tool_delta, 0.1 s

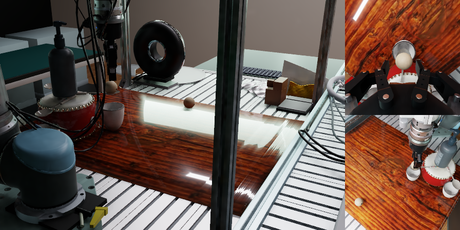R -185 334 1186, 0 100 0, 22 0 -98, 57. Camera 507, 0 37 93, 100 0 0

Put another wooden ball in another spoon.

R523490473500500487508
